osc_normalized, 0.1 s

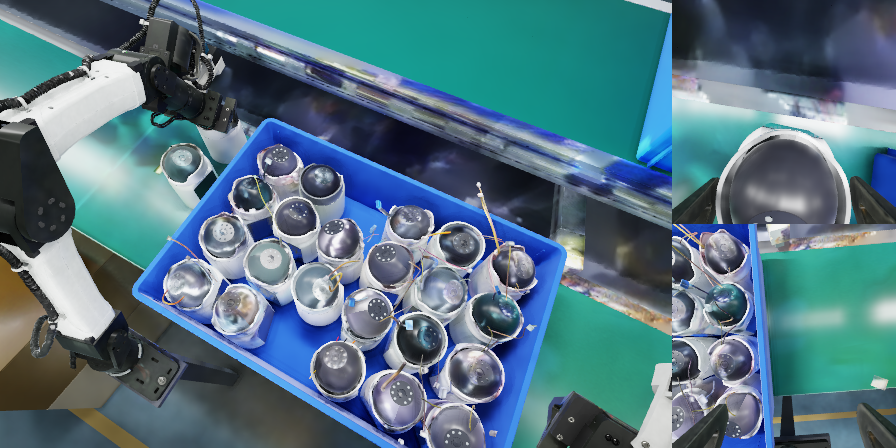R 226 -328 269, 46 -4 -89, -8 -100 0, 91. L 473 425 117, 47 7 -88, 15 -99 1, 92. Camera 117 -60 735, 37 20 -90, 48 -88 0

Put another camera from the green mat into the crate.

[0.000, 0.000, 0.000, 0.000, 0.000, 0.000, -0.94, 0.000, 0.000, 0.000, 0.000, 0.000, 0.000, -0.96]
